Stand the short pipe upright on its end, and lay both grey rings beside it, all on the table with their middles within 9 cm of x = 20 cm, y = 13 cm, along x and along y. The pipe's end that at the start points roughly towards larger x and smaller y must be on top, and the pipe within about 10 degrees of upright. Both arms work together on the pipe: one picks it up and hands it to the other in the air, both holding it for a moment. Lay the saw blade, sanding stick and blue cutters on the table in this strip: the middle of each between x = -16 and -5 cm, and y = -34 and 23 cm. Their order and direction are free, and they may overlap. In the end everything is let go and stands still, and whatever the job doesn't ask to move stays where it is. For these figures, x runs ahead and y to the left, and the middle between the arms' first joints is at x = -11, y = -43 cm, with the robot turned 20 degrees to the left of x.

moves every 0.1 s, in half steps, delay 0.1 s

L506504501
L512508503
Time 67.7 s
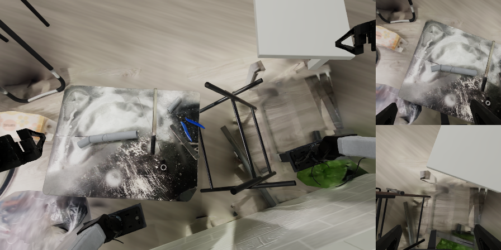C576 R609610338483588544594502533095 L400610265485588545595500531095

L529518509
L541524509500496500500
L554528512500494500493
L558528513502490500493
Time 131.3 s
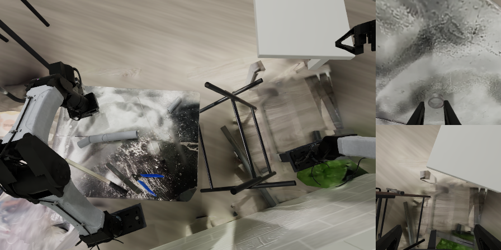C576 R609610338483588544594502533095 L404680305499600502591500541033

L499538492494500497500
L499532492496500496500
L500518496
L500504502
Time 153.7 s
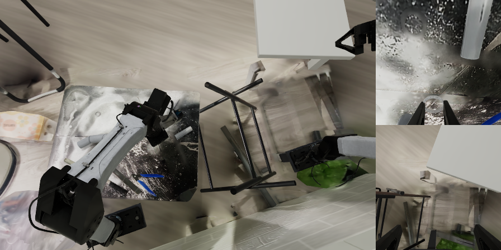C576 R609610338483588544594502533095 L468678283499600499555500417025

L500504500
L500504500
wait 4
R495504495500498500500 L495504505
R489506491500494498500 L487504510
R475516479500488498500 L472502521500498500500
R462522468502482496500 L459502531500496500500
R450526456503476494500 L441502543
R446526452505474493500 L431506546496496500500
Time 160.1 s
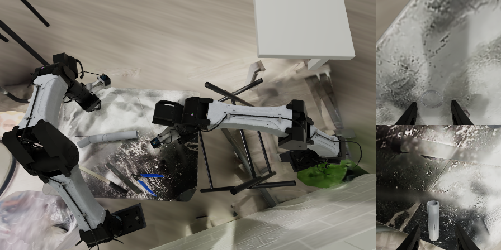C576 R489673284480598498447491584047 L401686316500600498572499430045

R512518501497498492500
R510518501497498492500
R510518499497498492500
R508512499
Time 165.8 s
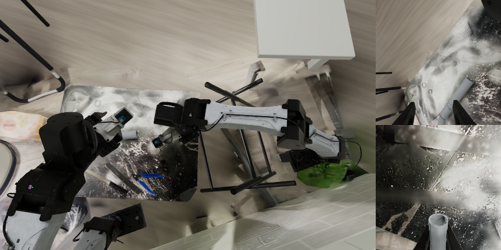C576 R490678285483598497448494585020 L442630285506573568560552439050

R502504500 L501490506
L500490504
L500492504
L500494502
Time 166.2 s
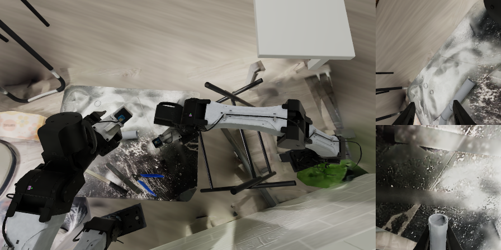C576 R490678285483598497448494585020 L442629286506572570560553440050

R502504500
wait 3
L500504498
hold
L500504498
L500504498
hold
L500504498
R500500500496502500500
R500496500494506501500
R500488498488516501500
R500480496482526504500
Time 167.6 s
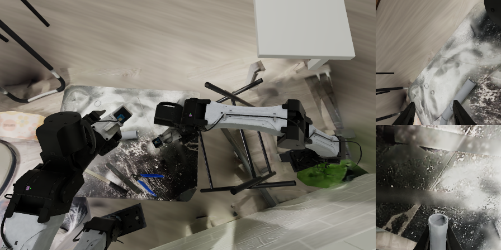C576 R490678285483598496449494586020 L442629286506571570560553440050

R494470499475536507500
R490460501471542508500
R482454500467546510500
R474448499467548510500
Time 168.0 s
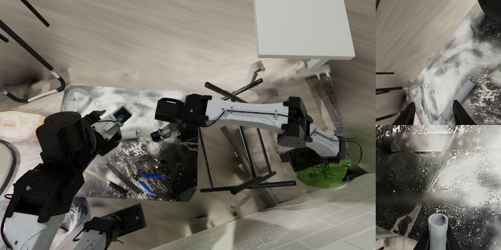C576 R490677285481598490463503593020 L442629286506572570560553440050

R468448498465550512500
R463454496465548510500
R467468496463548506500
R468474498463548506500
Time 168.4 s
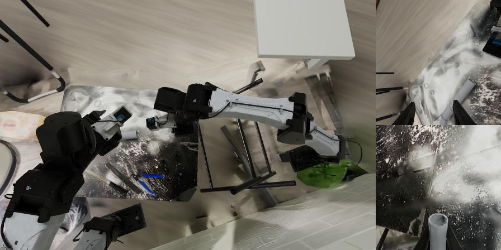C576 R486668286472594482485514598020 L442629286506572570560553440050

R470492498462550502500
R472504499462550501500
R464498500462550504500
R456494503463548506500
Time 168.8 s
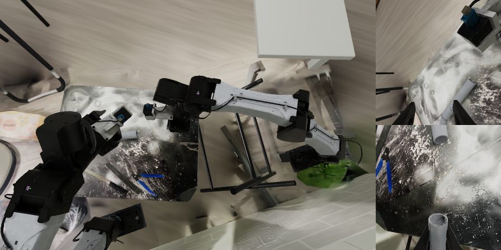C576 R483663286465590475508529595020 L442629286506572570560553440050

R456490503463548508500
R456488505465548508500
R454484505465548508500
R454478505465548510500
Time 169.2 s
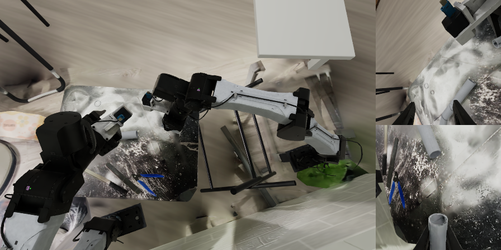C576 R479662287457585471529543585020 L442629286506572570560553440050

R455472507465550512500
R455468509465550512500
R453452510468550516500
R449436512468550520500
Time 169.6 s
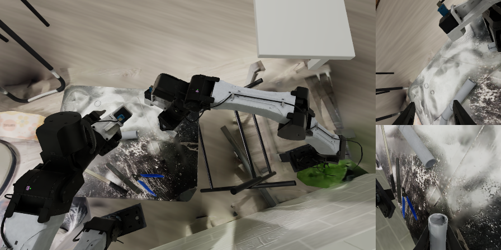C576 R474663287450581470551556565020 L442629286506572570560553440050

R449432512468548520500
R449432514466548520500
R451438514464544518500
R455442513459540515500
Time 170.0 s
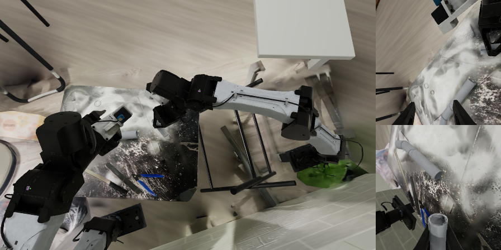C576 R470658288441575471560565546020 L442629286506572570560553440050

R455442513457538513500 L502494500504502500500
R455440513455534513500 L504486498
R451442512453532514500 L511474493512502501500
R453458510451530512500 L519460488518504500500
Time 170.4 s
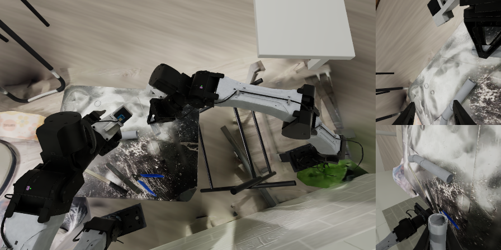C576 R466650289433568470565573520020 L443629286506571570560553440050

R455476509449530508500 L530458478526504499500
R455492509448530504500 L535464472532502498500
R455496509450528504500 L537494469530502498500
R457494511456524505500 L531510476528498497500
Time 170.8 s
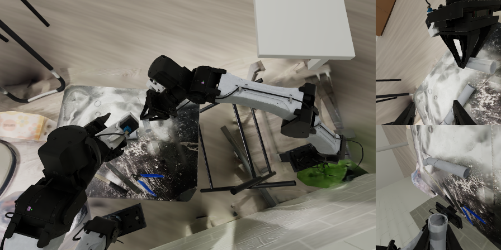C576 R462644289427559466564576492020 L449624282510563577555561443050

R461490511463520506500 L520514485524494495500
R463490510469516508500 L512510497524492495500
R467492510475514507500 L506504501521492493500
R471498509481512506500 L502502504521494493500
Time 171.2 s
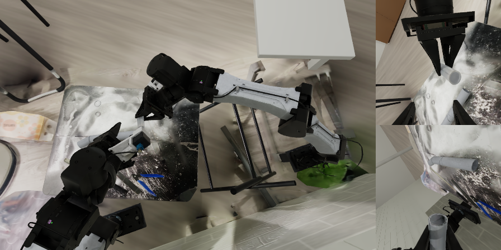C576 R458641290423552464563572470020 L454629277511556582553566447050

R473502511483510508500 L502500504519494494500
R473504511487508508500 L502500504517496494500
R475506511487506508500 L502502502515496494500
R477512511489506505500 L500502502513496494500
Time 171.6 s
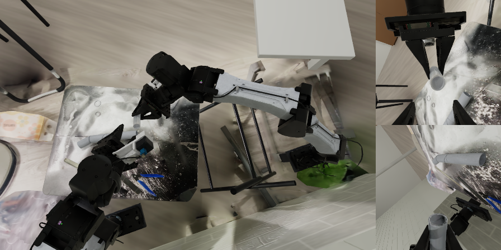C576 R457639290421549464560570463020 L455631277511552585554569451050

R479514511491504505500 L500502502513496494500
R481516510493504505500 L498496504511496495500
R483518510496502504500 L498494504509496495500
R483520510 L498492504507496495500
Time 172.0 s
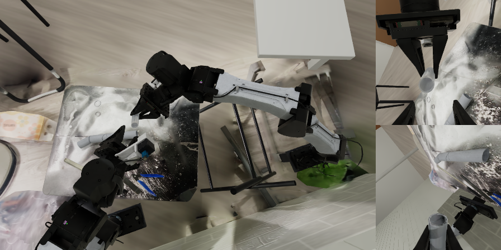C576 R456638290420547464559569458020 L456632277511549586554570453050

R485522508 L498494502505496495500
R485522508 L496496500505496495500
R487520508 L496496500505496495500
R491512505 L496496500504498496500
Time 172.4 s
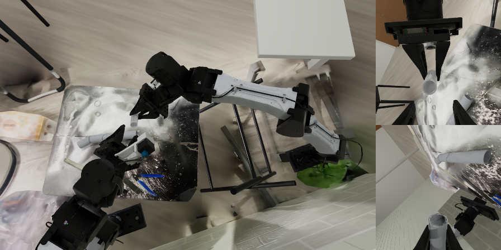C576 R455640291419547464559569457020 L456632277511548587554571454050

R494498503
R496488500
R498484498
R500490500
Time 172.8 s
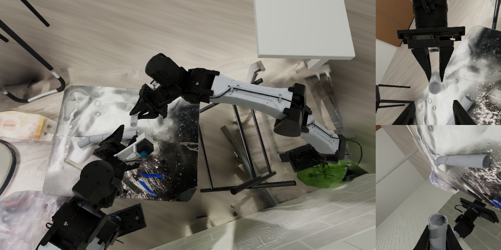C576 R454642291419546464558569457020 L455631277511546588556570456050

hold
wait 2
L503504510
L504506518
L508510531502502500500
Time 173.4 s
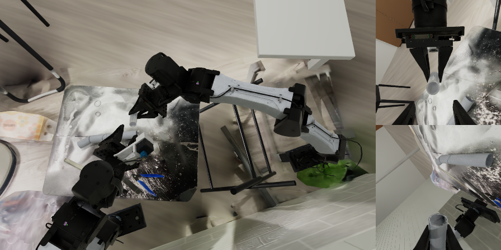C576 R454641291418546464558570458020 L455631277511546588556570456050

L508510537
L510506535
L509504529
L509502525
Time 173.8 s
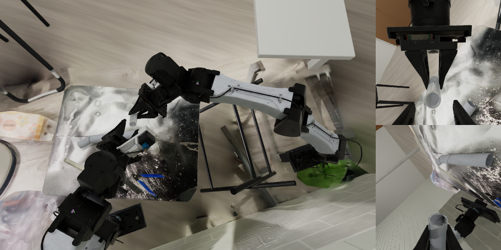C576 R454641291419546464558570458020 L456634282511546588557570456050

L507502523
R500496500 L509504521
R500494500 L508502515
R500494500 L506502515
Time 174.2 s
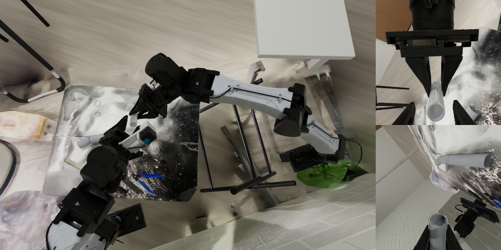C576 R454642291419546464558569457020 L457634285511546588557570457050

R500494500 L504504518
R500494500 L504504516
R500494500 L505504511
R500494500 L505500507
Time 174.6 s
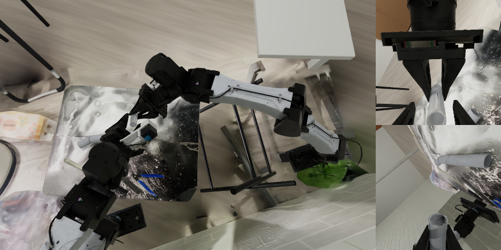C576 R454642291419546464558569457020 L457635287511546588557570457050

R500494500 L505498505500504502494
R500494500 L505502505500504502494
R500492500 L502502504500502502488
R500494500 L502500504500502502488
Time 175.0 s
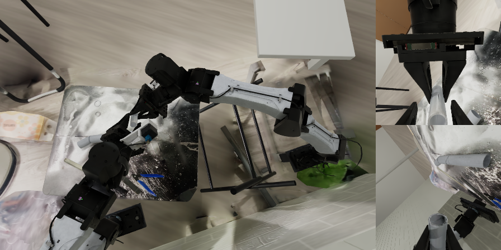C576 R454642291419546464558569457020 L457635287512545588557570457041

R500492500 L502500502500502502488
R500492500 L500498502500502502488
R500494500 L500498502500500500488
R500494500 L500496502500500500488
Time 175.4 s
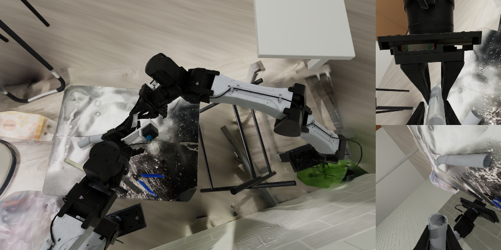C576 R454642291419546464558569457020 L458636287513546588556570456024

R500496498 L498496500500498500489
R500496498 L498496500502498500489
R500496498 L498496500502498500494
R500496498 L498496500500498500494
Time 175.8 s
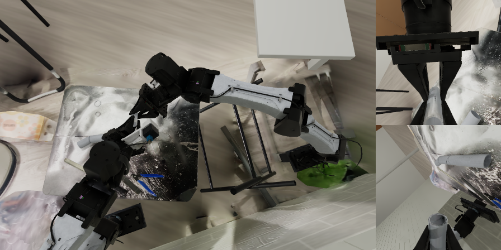C576 R454642291419546464558569457020 L458636287513546588555570455020

R500496498 L498496500500498500494
R500496498 L498496500502498500504
L498496500
L498496500
L498496500
L498496500
L498496500
L498496500
L498496500
L498496500
hold
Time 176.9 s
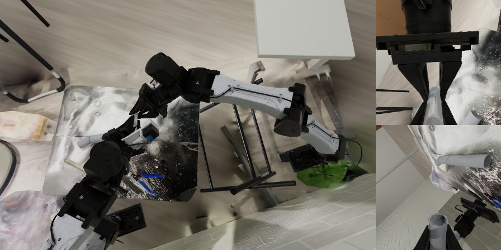C576 R454642291419546464558569457020 L458636287513546588555570455020

hold
hold
R500498500498500500531
R500500500498500500531
R500500500498500500518
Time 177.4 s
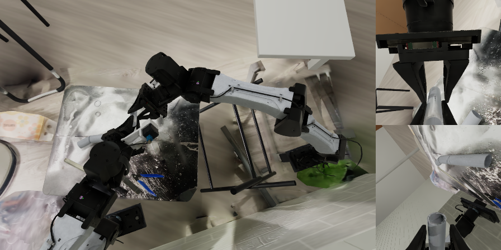C576 R454641291419546464558570458041 L457635287511545589556571457020

L506502501
R498506498 L506502499
R498508500 L506502499
R506504503 L506502499
R513498507 L504502500
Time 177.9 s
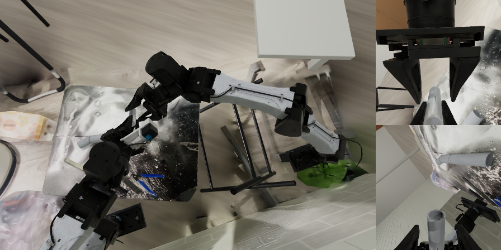C576 R454640291418545464558570458050 L457635288511545589556571458020

R532490514 L498506502496500496500
R547478523 L491508505494498497500
R560466533 L471518511489492491500
R563460537 L455528515483486490500
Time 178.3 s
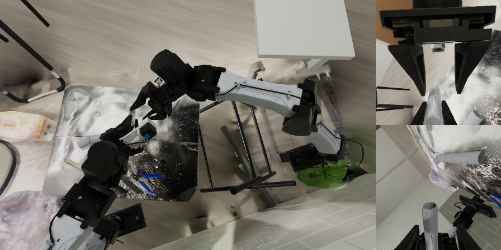C576 R461638293419546464559568456050 L455635288510545589558570458020

R560464533 L440542517476482485500
R560474527 L436548518472480481500
R547490519 L433552516469478479500
R536500512 L435554516467478478500
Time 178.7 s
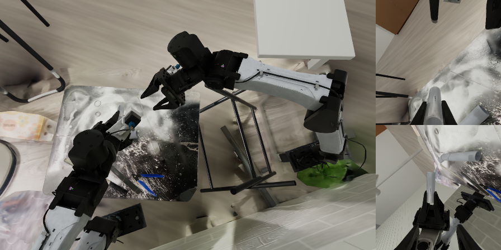C576 R469630298417544465556570455050 L444638292503551586568562461020

R521512506502496498500 L435556516467478476500
R512520501502496496500 L433556514467478476500
R508524499502496496500 L435556512467478476500
R506522499 L437556512467480476500
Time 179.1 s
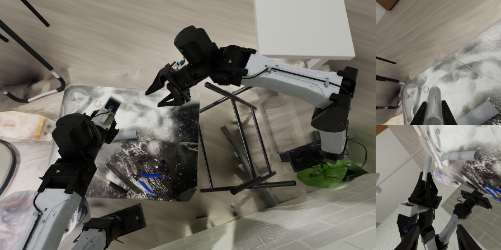C576 R472628300417544465556570456050 L431644297497562579580549465020

R506522499 L439558511467478474500
R506522499 L437560510467478474500
R504518502 L438560507467478474500
R502512502 L438560507465478474500
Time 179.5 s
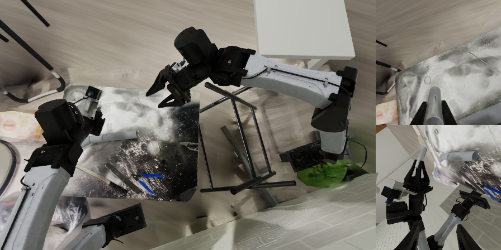C576 R472629299418544464557570457050 L419650301493571570589536472020

R502508502 L438560507464478472500
R502510502 L438560505464476472500
R500508500 L440562501464476472500
R500508500 L441564499462476470500
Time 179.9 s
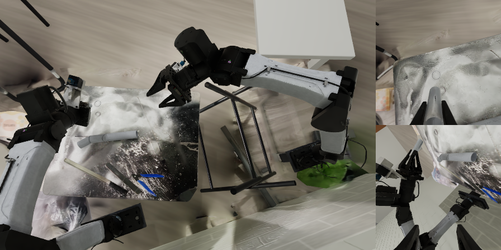C576 R472630300418545464557571458050 L404656307492581558596521483020

R500506500 L443566499462476470500
R500506500 L447566496462476470500
R500506500 L472556483469484475500
R498504500 L483558478471488477500
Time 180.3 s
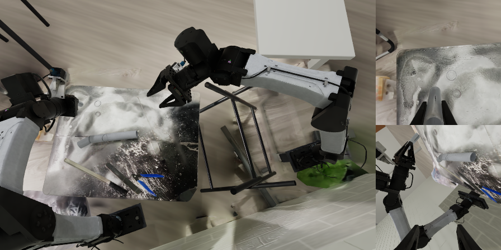C576 R472630299418545464557570458050 L392661311494587548599510495020

R498504500 L491558477473490479500
R498504500 L494552485478492482500
R498504500 L498556482480494484500
R498504500 L505556477482498486500
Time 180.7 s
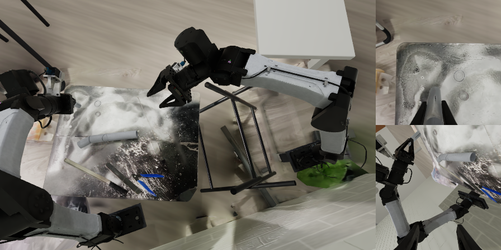C576 R473630299418545464557570458050 L389665312496590543600505499020

R498504500 L508552479484498488500
L508550481485500490500
L510548483487500491500
L510546485489500493500
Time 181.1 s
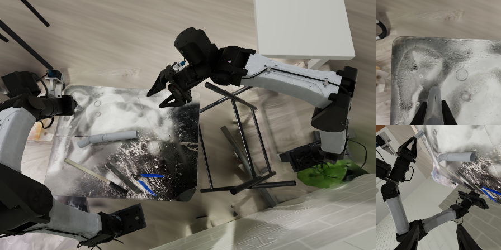C576 R473630299418545464557570458050 L388669311497591540600503501020

L510542485489500493500
L512544482489502493500
L514550478487502491500
L513552476487502491500
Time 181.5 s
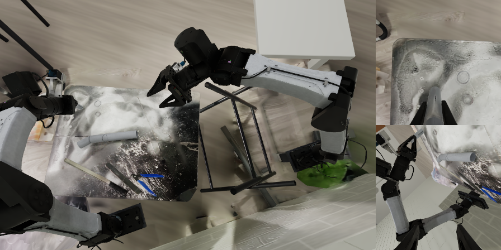C576 R473630299418545464557570458050 L388670312497591542600503501020

L515552474487502491500
L515548474485502492500
L515544474487502491500
L515542474487502491500
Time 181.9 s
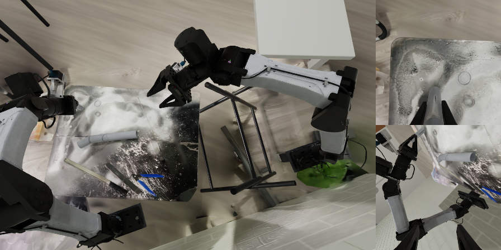C576 R473630299418545464557570458050 L388671312497591542600503501020

L515540474487502491500
L515540474487502491500
L513536476487502493500
L510526481489502495500
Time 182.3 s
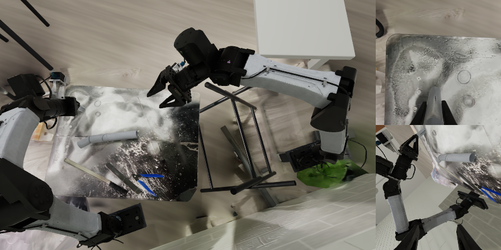C576 R472631299419545464558570458050 L388674311498592540600502501020

L506514485492500497500
L509514487492500497500
L506514485492500497500
L507514487494500497500
L507512489494500497500
L507512489494500497500
L505512489494500497500
L505512489494500497500
L505512489494500497500
L505512489494500497500
L505512489494500497500
L505510489
L505510489
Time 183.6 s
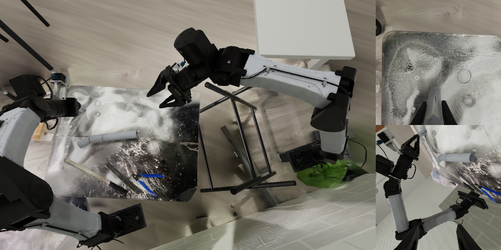C576 R472631299419545464558570457050 L389674311499592539600501501020

L505510489
L505510489
L505510489
L505510489496500498536
L505510489496500498536
L500500500500500500521
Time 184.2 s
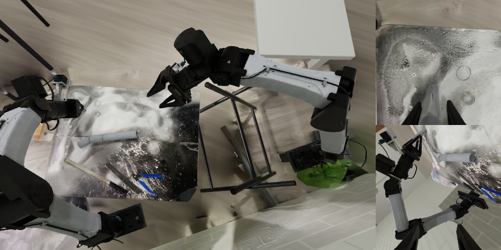C576 R472631299419545464558570457050 L390678307502594533600498501044

L487466528515500508500
L481450543523500511500
L481452543523500511500
L482448536521500510500
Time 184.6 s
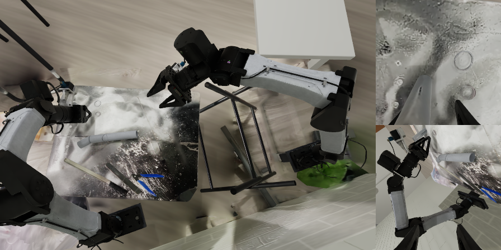C576 R472631299418545464558570457050 L391682304504596528600496501055

L487446526517500508500
L491442511511500505500
L494442499506500503500
L497436488
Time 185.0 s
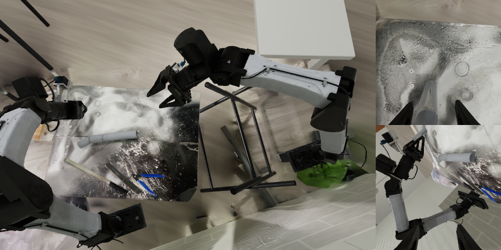C576 R472631300418545464558570457050 L390675308501594535600499501055

L498428480
L500418480
L501414478
L503416477
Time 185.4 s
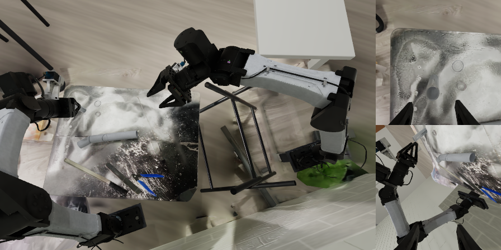C576 R472631300418545464558570457050 L389664307499593537600500502055

L505420473
L507438475496502496500
L507456477494502497500
L508478479494502497500
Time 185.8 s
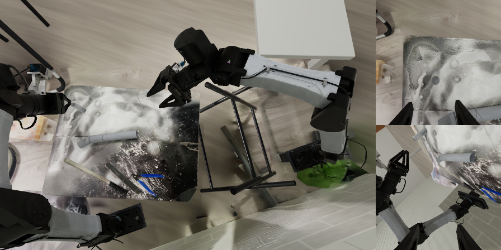C576 R472631300418545464558570457050 L389652306498592538600501502055

L506490483496502496500
L505496487
L503496492
L503494494
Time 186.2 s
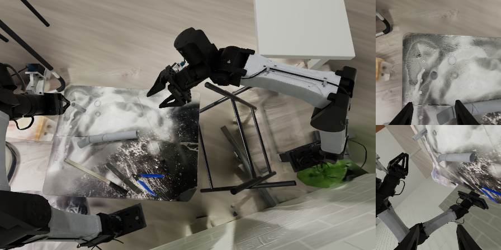C576 R472631300418545464558570457050 L389650304500593536600500501055

L503494494
L501494494
L500494496
hold
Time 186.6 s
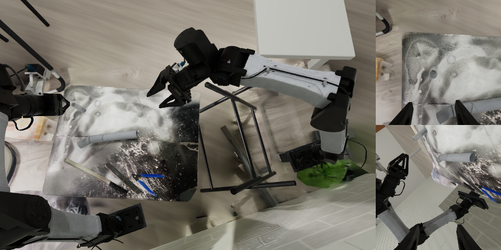C576 R472631300418545464558570457050 L389650304500593536600500501055

hold
hold
hold
hold
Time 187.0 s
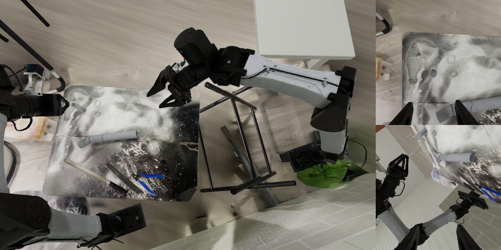C576 R472631300418545464558570457050 L389650303500593536600499501055

hold
hold
hold
hold
